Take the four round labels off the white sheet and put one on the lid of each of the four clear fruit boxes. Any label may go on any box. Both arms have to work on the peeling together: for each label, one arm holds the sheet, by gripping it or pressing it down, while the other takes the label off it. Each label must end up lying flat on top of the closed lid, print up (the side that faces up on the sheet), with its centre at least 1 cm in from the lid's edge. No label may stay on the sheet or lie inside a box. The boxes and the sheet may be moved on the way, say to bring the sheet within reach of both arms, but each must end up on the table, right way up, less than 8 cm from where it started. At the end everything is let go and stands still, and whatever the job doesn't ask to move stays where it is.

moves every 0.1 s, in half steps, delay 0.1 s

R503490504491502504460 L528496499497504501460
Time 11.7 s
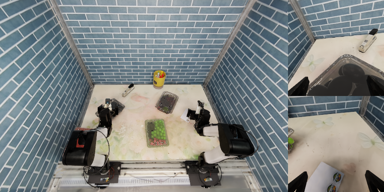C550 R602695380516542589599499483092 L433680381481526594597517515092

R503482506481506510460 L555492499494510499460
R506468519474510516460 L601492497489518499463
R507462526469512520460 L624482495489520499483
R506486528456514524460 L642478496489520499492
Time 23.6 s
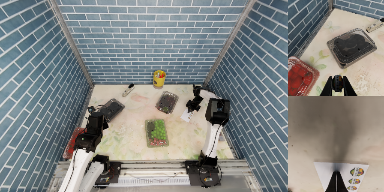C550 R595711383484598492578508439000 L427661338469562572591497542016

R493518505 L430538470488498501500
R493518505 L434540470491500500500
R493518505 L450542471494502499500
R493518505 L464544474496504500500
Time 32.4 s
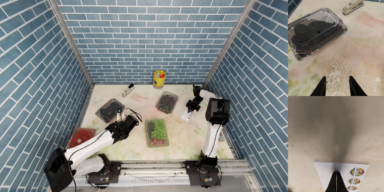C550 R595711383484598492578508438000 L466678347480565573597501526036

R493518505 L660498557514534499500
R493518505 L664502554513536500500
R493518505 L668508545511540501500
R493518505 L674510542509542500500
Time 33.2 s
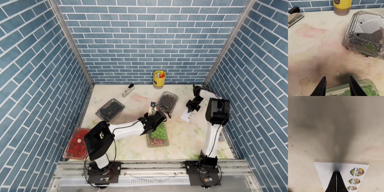C550 R595711383484598492578508438000 L519680362512558581599497487036

R493518505 L680528518504548505500
R493518505 L680530513506550505500
R493518505 L681532512506550505500
R493518505 L681538509505550507500
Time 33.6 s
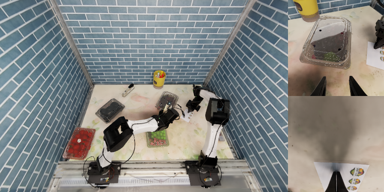C550 R595711383484598492578508438000 L547682367530555578594497465036

R493518505 L674546508503550506500
R493518505 L667556504503550508500
R493518505 L641574497501540512500
R493518505 L622590492500530513500
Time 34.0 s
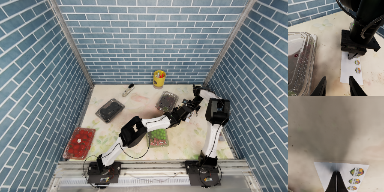C550 R595711383484598492578508438000 L575683372548551572584497446036

R493518505 L595610487497520514500
R493518505 L578622485494512515500
R493518505 L554622483494508515500
R493518505 L537614486494506515500
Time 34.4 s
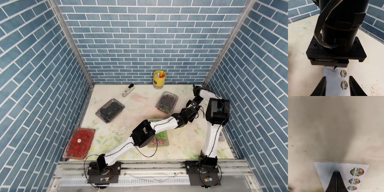C550 R595711383484598492578508438000 L592692374554549568579498439036

R493518505 L517588484494504515500
R493518505 L507562486496504512500
R493518505 L501544485497504510500
R493518505 L501540485498504508500
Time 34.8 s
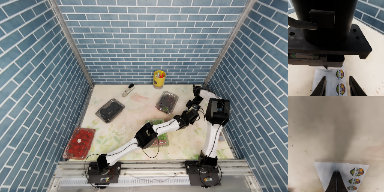C550 R595711383484598492578508438000 L595700374553552567579499438036

R493518505 L502540483498504508500
R493518505 L501540485498504508500
R493518505 L501538485498504508500
R493518505 L502534488496502507500
R493518505 L501526494
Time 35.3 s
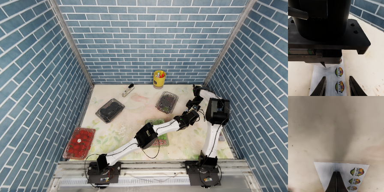C550 R595711383484598492578508438000 L595702373553553566578500438036

R493518505 L499518497
R493518505 L499504502
R493518505 L501488503
R493518505 L503484504
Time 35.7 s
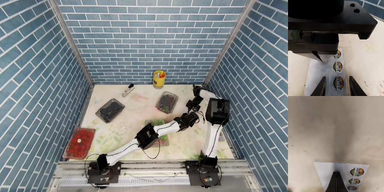C550 R595711383484598492578508438000 L595707371551556565578502437036

R493518505 L501488503
R493518505 L501490503
R493518505 L499496502
R493518505 L499496502
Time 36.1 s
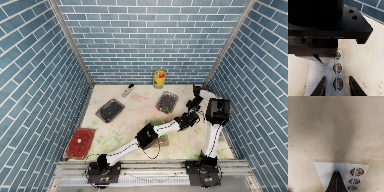C550 R595711383484598492578508438000 L595706372552555565578502437036

R493518505
R493518505
R493518505
R493518505 L500512496
R493518505 L498526490
R493518505 L498536490
R493518505 L497532492
R493518505 L506508497504500493500
R493518505 L502514496
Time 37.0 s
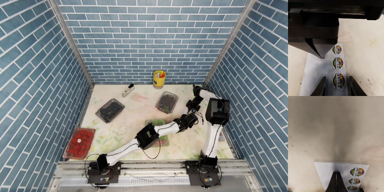C550 R595711383484598492578508438000 L594711371552556565578502437036

R493518505 L501518494
R493518505 L497520494
R493518505 L495522493498500504495
R493518505 L495522493498500504495
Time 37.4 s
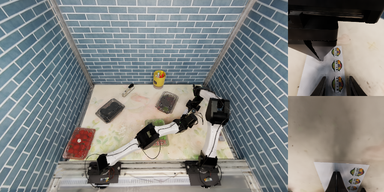C550 R595711383484598492578508438000 L595711372553553566578500437035

R493518505 L493522492497500505493
R493518505 L493522492497500505500
R493518505 L493522492497500505500
R493518505 L493522492497500505500
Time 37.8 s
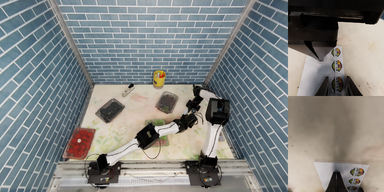C550 R595711383484598492578508438000 L595711372553552566578500437027

R493518505 L493520492497500505500
R493518505 L493520492496500507500
R493518505 L493520492496500507495
R493518505 L493520492496500507495
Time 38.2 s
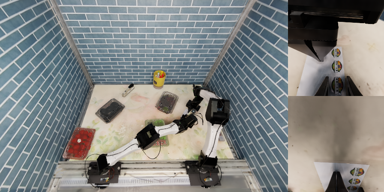C550 R595711383484598492578508438000 L595711372553551567578500438026

R493518505 L493520492496502507493
R493518505 L492520494496502507493
R493518505 L495518493496502507493
R493518505 L497516494495502506493
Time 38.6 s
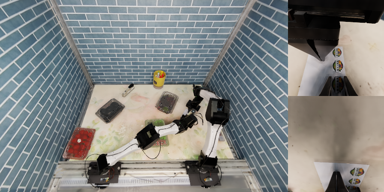C550 R595711383484598492578508438000 L595711372553551568579501438018

R493518505 L497516494495502504493
R493518505 L497516494495502504495
R493518505 L497516494497502505495
R493518505 L498498495497502505506
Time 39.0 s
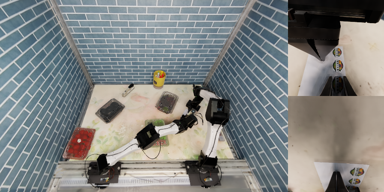C550 R595711383484598492578508438000 L595711372553551568579501438016

R493518505 L498482495497502505500
R493518505 L498464495
R493518505 L499448497
R493518505 L501450498
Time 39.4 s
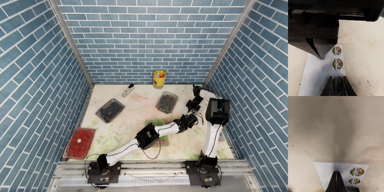C550 R595711383484598492578508438000 L594711371552554566578502438016

R493518505 L504450502
R493518505 L506450505505498494500
R493518505 L508450506506498492500
R493518505 L510450507507498490500
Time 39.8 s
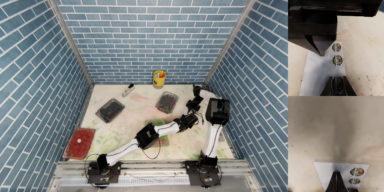C550 R595711383484598492578508438000 L593711370550558564577503437016

R493518505 L509450509507498490500
R493518505 L509450509507498490500
R493518505 L509452509507498490500
R493518505 L511454510508498489500
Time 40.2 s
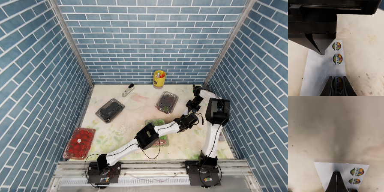C550 R595711383484598492578508438000 L593711369549559564577504437016

R493518505 L513456509507498488500
R493518505 L513456509507498488500
R493518505 L512456511507498488500
R493518505 L512458511507498488500
R493518505 L510460512507498488500
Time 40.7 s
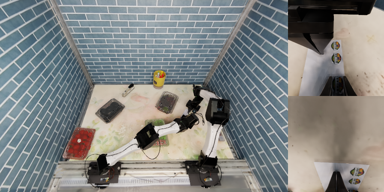C550 R595711383484598492578508438000 L593710369550559563577504436016

R493518505 L507466513506498489500
R493518505 L505478512504498493500
R493518505 L500496509
R493518505 L498510504
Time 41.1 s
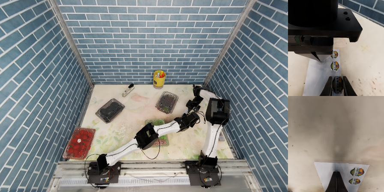C550 R595711383484598492578508438000 L595704370553554565577501436016

R493518505 L495518502
R493518505 L496520500
R493518505 L496520500
R493518505 L496520498
R493518505 L496520498
R493518505 L496520498
R493518505 L496518498
R493518505 L496518498
R493518505 L487492502
R493518505 L479466505
R493518505 L465438506
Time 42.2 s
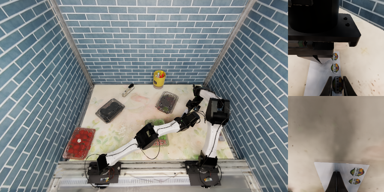C550 R595711383484598492578508438000 L595704370553554565577501437016

R493518505 L459402510
R494498508505498498500 L452372513503500495500
R493476512510498498500 L452366513505502491500
R494460515514498499500 L444388504504502493500
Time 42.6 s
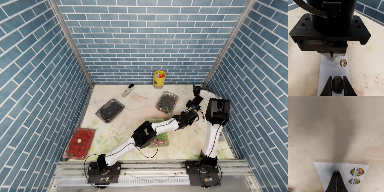C550 R595711383484598492578508438000 L588696371549557566579503438016

R494444520519498499500 L440412498503502495500
R494446520517498498500 L429432494502498496500
R493452512514498499500 L421436492503494495500
R494460508510498498500 L405436491504490493500
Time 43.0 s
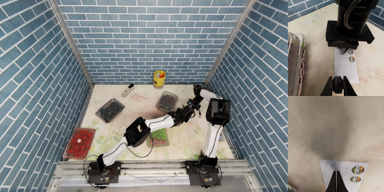C550 R595709385484599496578510439000 L577687370547558566580503440016

R494466508510498498500 L395434490506486489500
R495466506509498500500 L376434491508480489500
R495466506509498500500 L365436490508476489500
R494470503507498499500 L351438487508474489500
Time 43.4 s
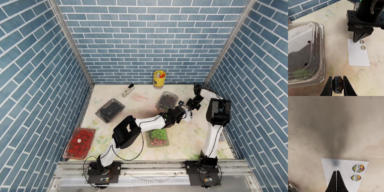C550 R595708386484599498579511439000 L558683366542559569584504445016

R495480502 L342442487508472489500
R496492498 L335446488508472489500
L334450489507470490500
R502504496 L332460497505470491500
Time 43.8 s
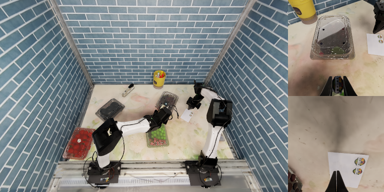C550 R594704387485599501579513440000 L532677363533557575590504457016

R501504498 L332470502504472493500
R501504498 L326484513503472495500
L326494517502474496500
L333502525501476498500
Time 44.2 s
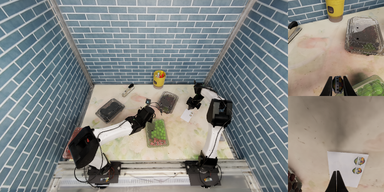C550 R594704386485599500579513440000 L503673365521554581596502474016

L343506528500482500500
L350506532500486500500
L354506532502488501500
L357506531502490501500
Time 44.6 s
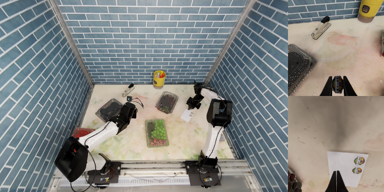C550 R594704386485599500579513440000 L473674371505555583600501493016

L361506533503492499500
L370516533503496499500
L378522531504500500500
L418540522503508499500
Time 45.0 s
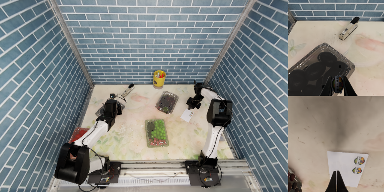C550 R594704386485599500579513440000 L445675377492555583600501509017

L450554517502514501500
L485554510502518501500
L503542508504518500500
L508524506509514500500
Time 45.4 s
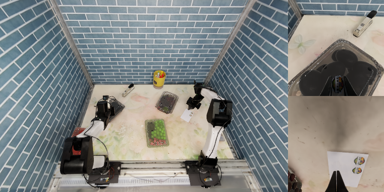C550 R594704386485599500579513440000 L434685379491557582600501510017

L510514507509512500500
L509506505507510499500
L507500504506508501500
L506502501504508500500
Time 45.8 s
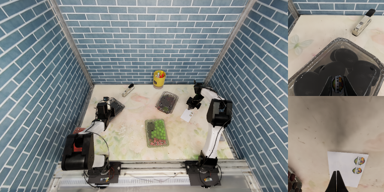C550 R594704386485599500579513440000 L434687379494555583600500507017

L505504498502506501500
L506506497500506500500
L506508497500506500500
L505506498
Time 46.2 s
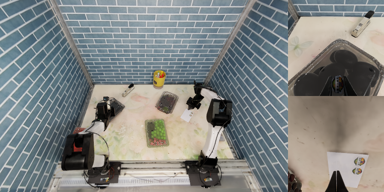C550 R594704386485599500579512440000 L434686380494554584600500507017

L503504499
hold
hold
hold
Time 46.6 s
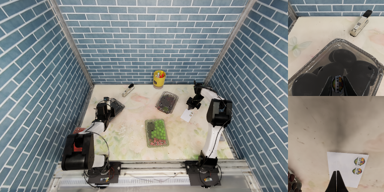C550 R594704386485599500579512440000 L435687380496554584600500505017

hold
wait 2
R514492496505500487537 L500508500
R526484493509500473537 L500514500
R541486486514502460521 L501514498500500500520
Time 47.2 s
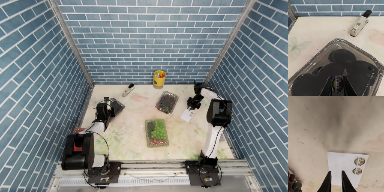C550 R595705386486599500579512440025 L435687380496553584600500504017

R549482480519500451500 L500512496497500501520
R544484485520500461500 L499490493496500500512
R538494493519500472500 L499466493493500501500
R527496501515502481500 L520450488494498499500
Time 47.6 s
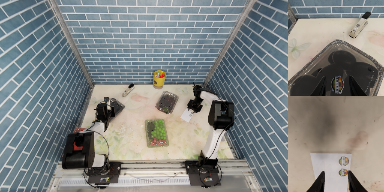C550 R599706382502600503581501441036 L435687380496552585600500504036

R519494503511500488500 L540436485
R514484507510500489500 L587442480500506500500
R513482505509500491500 L623458477498510499500
R511482501506500492500 L645478477496514498495
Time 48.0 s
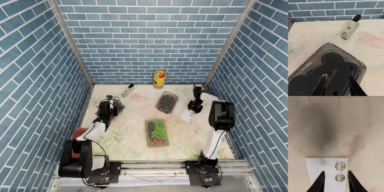C550 R601708382505600506580499441036 L445680378501553585600501498036

R510482498506500492500 L648484481496514498495
R508484497505500494500 L646484484499514497493
R505488498 L646488489499512497493
R504494502 L648492490499514497493
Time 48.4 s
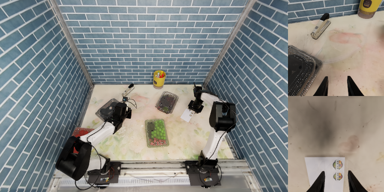C550 R602706381508599508580498440036 L473680373516555582598501480028

L650490493499514497493
L652488494502514496493
L654488495502516496493
L657490494503516495493
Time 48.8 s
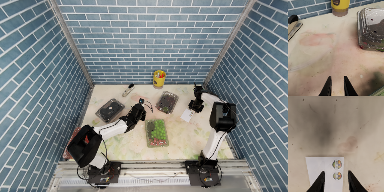C550 R602705382509599509580498440036 L500682370528557577594501465017

L658490495503518495493
L663490495501518494494
L666490494501520494495
L666492494501522494495
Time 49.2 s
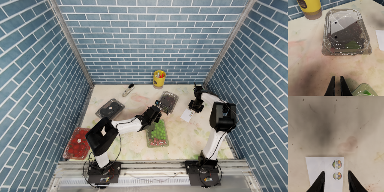C550 R602705382509599509580498440036 L528684368540557572588500452006

L664500489500524496495
L665512487496526498500
L666520485496528500500
L655542493496524503500
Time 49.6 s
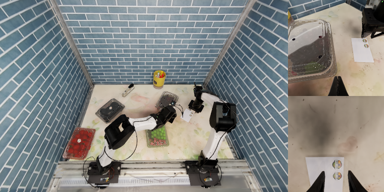C550 R602705382509599509580498440036 L556685368551555566580497440000

L640560501498520504506
L603582514497512505500
L575592521496506507500
L546580520497502505500
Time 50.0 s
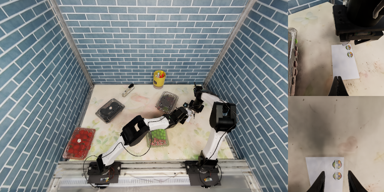C550 R602705382509599509580498440036 L578695370558555560574496433000

L534558518
L522526509
L517498507
L512486504
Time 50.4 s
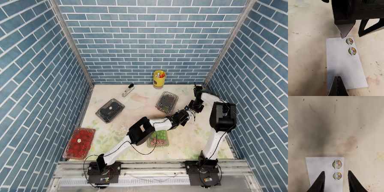C550 R602705382509599509580498441036 L582707372557558559573497432000

L510484503
L508488502
L508488502
L506490501
